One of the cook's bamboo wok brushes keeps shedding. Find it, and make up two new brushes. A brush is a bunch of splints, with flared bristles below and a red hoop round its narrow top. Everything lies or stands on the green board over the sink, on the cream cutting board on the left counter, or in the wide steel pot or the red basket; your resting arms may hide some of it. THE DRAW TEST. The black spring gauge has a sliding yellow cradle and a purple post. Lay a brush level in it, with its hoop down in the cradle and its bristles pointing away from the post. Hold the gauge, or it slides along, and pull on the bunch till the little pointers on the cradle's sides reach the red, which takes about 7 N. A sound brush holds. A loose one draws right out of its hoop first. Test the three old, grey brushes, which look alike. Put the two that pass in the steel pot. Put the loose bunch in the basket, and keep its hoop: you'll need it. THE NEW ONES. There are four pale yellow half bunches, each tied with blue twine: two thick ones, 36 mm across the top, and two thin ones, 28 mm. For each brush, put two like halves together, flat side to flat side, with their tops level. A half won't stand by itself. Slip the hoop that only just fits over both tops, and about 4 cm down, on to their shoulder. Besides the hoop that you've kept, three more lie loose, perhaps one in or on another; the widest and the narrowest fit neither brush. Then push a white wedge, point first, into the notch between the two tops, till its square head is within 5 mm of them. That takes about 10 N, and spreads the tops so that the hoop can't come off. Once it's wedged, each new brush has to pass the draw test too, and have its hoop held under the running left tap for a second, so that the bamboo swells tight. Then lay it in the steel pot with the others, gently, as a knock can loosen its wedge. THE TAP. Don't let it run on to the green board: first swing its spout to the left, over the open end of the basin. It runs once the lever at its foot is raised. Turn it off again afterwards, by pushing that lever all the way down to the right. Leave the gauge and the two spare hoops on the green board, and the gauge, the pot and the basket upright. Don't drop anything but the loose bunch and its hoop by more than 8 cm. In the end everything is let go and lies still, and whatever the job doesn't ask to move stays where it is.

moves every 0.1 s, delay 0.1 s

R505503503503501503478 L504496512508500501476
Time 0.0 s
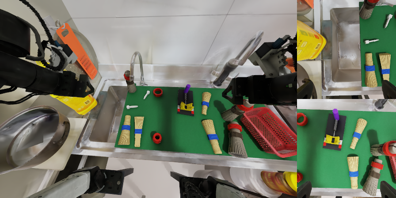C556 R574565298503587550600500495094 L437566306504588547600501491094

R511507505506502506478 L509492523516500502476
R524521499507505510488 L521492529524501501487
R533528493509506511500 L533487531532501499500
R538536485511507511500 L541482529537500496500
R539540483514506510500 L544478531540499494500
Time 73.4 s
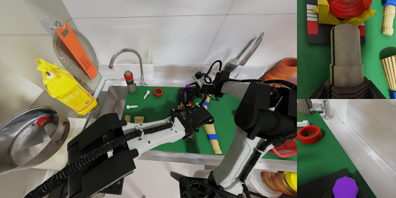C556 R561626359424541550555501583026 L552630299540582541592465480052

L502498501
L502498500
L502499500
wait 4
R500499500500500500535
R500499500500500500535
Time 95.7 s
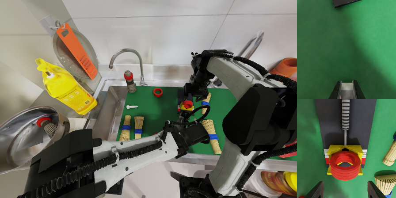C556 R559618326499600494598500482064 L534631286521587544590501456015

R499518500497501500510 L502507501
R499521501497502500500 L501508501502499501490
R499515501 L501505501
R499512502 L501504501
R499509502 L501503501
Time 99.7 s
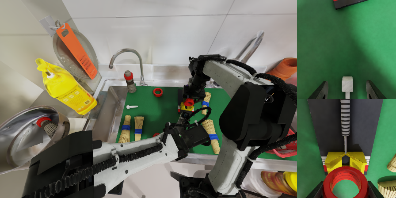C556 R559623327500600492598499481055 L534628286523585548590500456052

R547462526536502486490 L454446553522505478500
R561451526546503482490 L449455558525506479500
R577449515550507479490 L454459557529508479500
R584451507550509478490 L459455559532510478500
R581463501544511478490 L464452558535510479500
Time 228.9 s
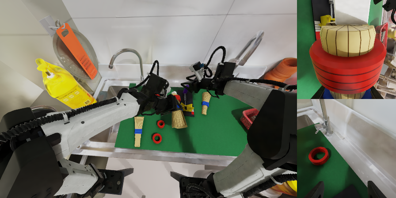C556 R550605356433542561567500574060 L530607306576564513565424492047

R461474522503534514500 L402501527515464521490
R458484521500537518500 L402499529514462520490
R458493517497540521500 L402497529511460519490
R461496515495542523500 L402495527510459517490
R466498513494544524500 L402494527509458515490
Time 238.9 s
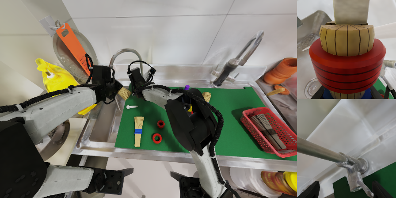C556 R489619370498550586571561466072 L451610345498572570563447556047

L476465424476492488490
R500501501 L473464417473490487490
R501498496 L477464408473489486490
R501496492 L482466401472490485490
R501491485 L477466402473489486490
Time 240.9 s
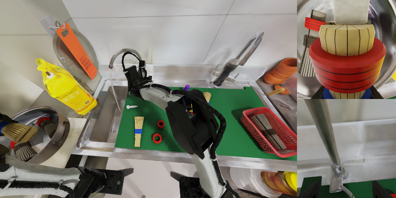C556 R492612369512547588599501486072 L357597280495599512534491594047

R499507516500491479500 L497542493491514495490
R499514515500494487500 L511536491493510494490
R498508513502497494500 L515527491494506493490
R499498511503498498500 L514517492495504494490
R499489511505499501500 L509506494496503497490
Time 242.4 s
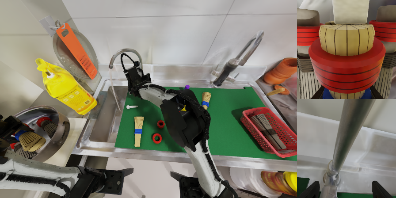C556 R491615374514544589597478496072 L356614277504600501548498588047

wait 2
L498499501
L498499501
L498499501
L498499501
L498499501
L498499501
L498499501
L498499501
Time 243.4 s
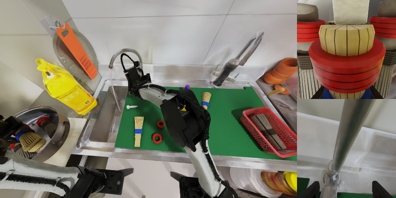C556 R491615374514544589597478496072 L357614277505600500548498588047

hold
hold
hold
hold
R499501499500500500460 L501507500499501497490
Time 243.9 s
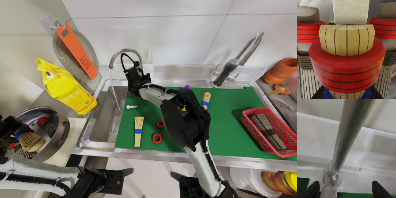C556 R491615374514544589597478496072 L356613277504600500548498588047

R499501499500500500460 L502513499497501495490
R499501499500500500460 L502518498497501495490
R499501499500500500475 L503520498497501496490
R500501500500500500484 L503520498498501497490
L503523498
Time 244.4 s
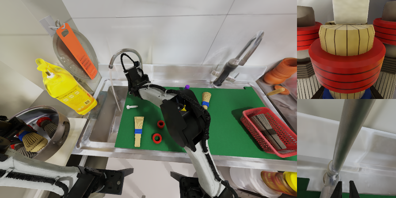C556 R491615374514544589597478496008 L356617277508600498548498588047

R503506498 L503527498
R506511496 L500529499
R508516494 L498525500
R510517493 L496522501
R508507496 L497517501
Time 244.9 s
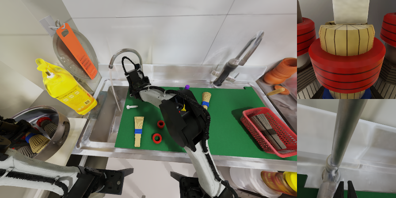C556 R492619373514544588597478496006 L358623276512599496547498588047

R509507496 L497513501
R509507496 L498511500
R510507496 L499510500
R509506496 L500510500
R509505496 L500510500
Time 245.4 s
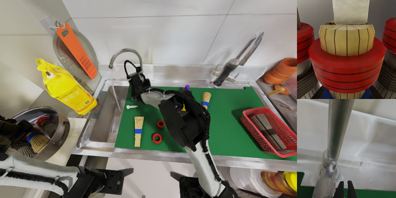C556 R493623372514543589598479495006 L357625276510599497548498588047

R508505496 L500508499
R508507495 L499504500
R508505496
R508505495497500499500
R508505495496500498500
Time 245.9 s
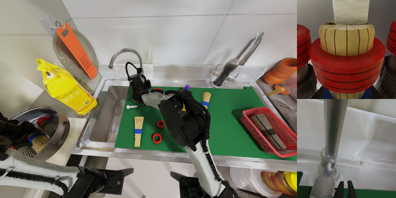C556 R494624372513541590598480495006 L357627276510599497548498588047

R508505495496500498500
R508505495496500498500
R508505495496500498500
R508505495496500498500
R508505495496500498500
R507506496496501498500
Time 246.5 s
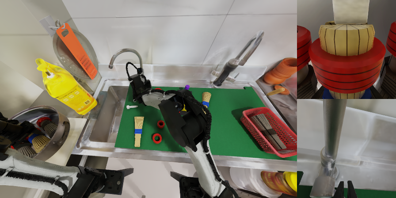C556 R494624372512542590598481495006 L356628276510599497548498588047

R507506496496501498500
R506506497496501497500
R506505497497501498500
R505504498498501498500
R505504498
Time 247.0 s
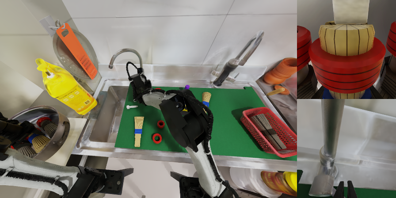C556 R495624371512542590598481496006 L356628276510599497548498588047

R504504499
R504505499
R504504499498501498540 L501500500500500500514
R504504499498501498540 L501500500500500500514
R503504499499501499540 L501500500500500500513
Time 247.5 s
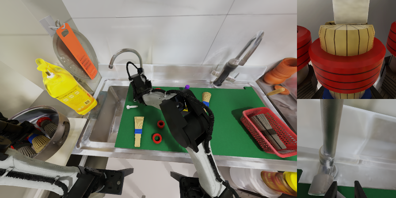C556 R496624371514543589598480495034 L357628276510599497548498588053

R496505499499499500527
R493506498499498501518 L499498501
R487508497499496501505 L499498501
R487508498499495502500 L499498501
R487508498499495502500 L499498501
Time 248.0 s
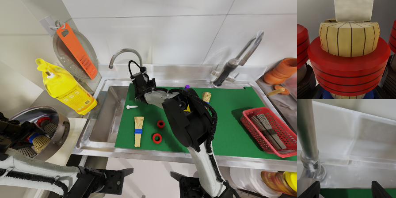C556 R500623372519542589597477490071 L357628276510599496548498588059

R487508498499495502500 L499498501
R485502496499495502500 L504488499501499498500
R483495494500495503500 L509478497500499496500
R483487490500495503500 L508462498501499496500
R482478487500495503500 L506448499
R480471476499494503500 L502443507507501503500
R477464468498494505500 L503447513511503506500
R475466454496495508500 L517445517519508510500
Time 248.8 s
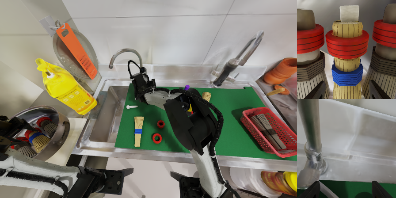C556 R500623367517548586597475495071 L355617277508600499548498588059

R472459449497497513500 L526435521526512515500
R472457444497499516500 L545431525532518521500
R472460443496500518500 L554433531535523525500
R475467442495501518500 L561444539536527528500
R477474440494502517500 L560452545537529529500
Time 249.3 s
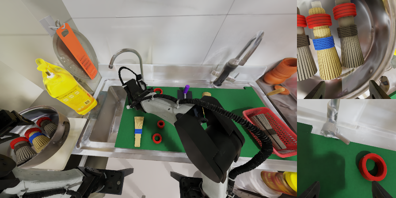C556 R495621343512564576598478503071 L373596280491596526563485576059

R477477439493503516500 L557463552536529531500
R477477439492504516500 L553467557535528533500
R477475438492505516500 L550473564535526533500
R480476437492506515500 L548475569536523533500
R481477441493506515500 L549476567538518528500
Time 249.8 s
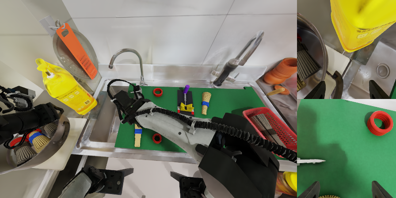C556 R491621317508578563599487503071 L403591296481576562591490540059

R482478447494506514500 L549474563540513524500
R480486466499506515500 L545469550540508517500
R477493483503505516500 L542464540540505511500
R483502495504504513500 L533466527533503505500
R486504501504503510500 L528472518525503501500
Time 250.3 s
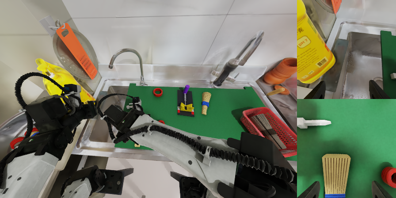C556 R490623299508585552600492499071 L429598312489551585599501512059

R481496506506501511500 L513471512520500500500
R478490509507501511500 L503471510516498499500
R477487510508500511500 L497471508514497499500
R477486510508500511500 L497472508513497500500
R478486510508500511500 L497474507512498500500
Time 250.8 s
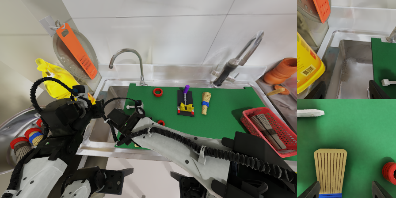C556 R492626298508586551600492498071 L435598314492544590600501509059

R478485510508500510500 L498474507512498500500
R480486509507500509500 L499477506511499500500
R483487507506500508500 L499482505508499500500
R487488506505500506500 L500488504506500500500
R491489505504500504500 L500494502
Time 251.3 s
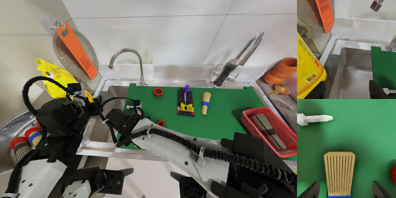C556 R488625299503584554600498498071 L434593315490536593599500511059

R495490504503500503500 L500498501
R497491504
R499492503 L501502499
R500494502 L501503499
R501496502 L501502499
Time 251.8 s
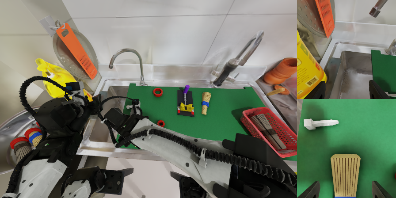C556 R486624300500583556600501498071 L434591316490533594599500511059

R501498501 L501502499
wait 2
L501502500
L500502500
L500502500
L500502500
L500502500
L499502500
L500502500
R500507502 L500502500
R500513503500500501500 L500502500
R500519504
R501524503
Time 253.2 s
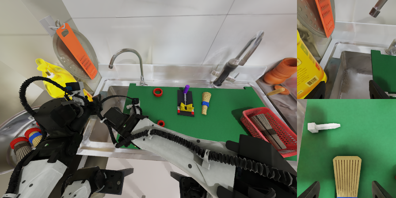C556 R485623301499582557600503498071 L434591316490533594599500511059

R504526501
R505528500497500497500
R506530500497500496500
R507533500496500496500
R509536499495500495500
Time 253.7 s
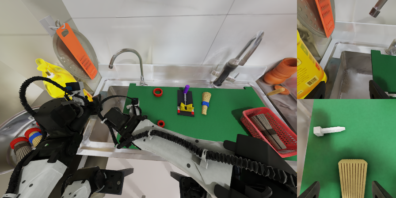C556 R483623302495580559600508498071 L434591316490533594599500511059

R509536499495500495500
R508536498495500495500
R508535498495499495500
R508533497495499495500
R508530497495499495500
